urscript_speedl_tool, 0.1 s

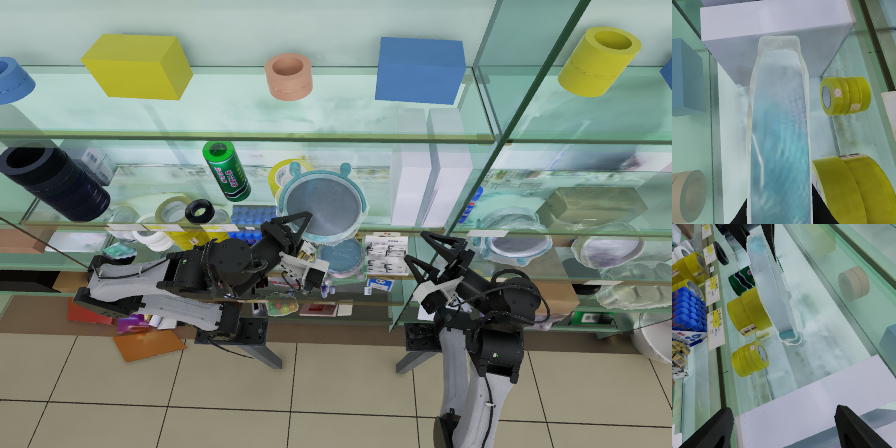R 154 562 280, -77 -8 64, 31 -91 27, 71. L -70 535 331, 66 10 74, -14 99 -1, 23. Camera 971, -2 86 52, 100 2 0

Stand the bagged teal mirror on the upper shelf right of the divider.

speedl(in_tool([-0.041, 0.016, 0.067, 0.13, 0.43, -0.22]), a=5) # right
rq_move(59) # right
speedl(in_tool([0.043, -0.005, -0.011, -0.06, 0.19, 0.05]), a=5) # left
rq_move(255) # left
